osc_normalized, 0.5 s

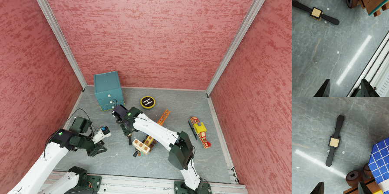R 269 57 159, 25 9 -96, 52 -85 5, 49. L 150 192 171, 13 -50 -86, -79 -57 22, 44. Camera -78 -48 896, 63 3 -77, 6 -100 1

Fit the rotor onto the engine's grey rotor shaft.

[0.051, 0.098, -0.278, 0.001, 0.077, -0.198, -0.05, -0.012, 0.012, 0.007, -0.053, -0.038, -0.134, 0.05]
